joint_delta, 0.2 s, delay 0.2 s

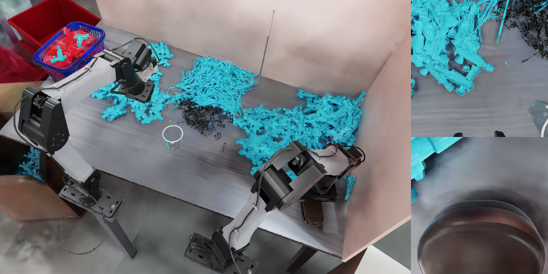R joints -33 114 78 -56 1 -55, 294 -416 22, -5 3 -100, 37 -93 -4, 65. L joints -7 85 74 -57 -2 -7, 336 202 170, 36 1 -93, 1 -100 0, 25. Camera -234 -290 1001, 51 24 -83, 42 -91 0

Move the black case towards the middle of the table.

R663321421431498863489 L500500500500500500499
